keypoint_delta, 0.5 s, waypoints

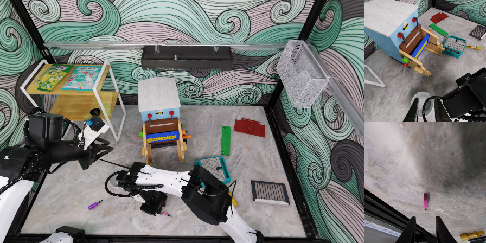R -83 834 262, 26 96 -11, 40 0 92, 26. L -238 553 365, 61 61 51, 61 6 -79, 21. Camera 885, 0 76 65, 100 0 0

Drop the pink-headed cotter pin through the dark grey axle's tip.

R506533498495502506491502498 L500500500498499503503500496
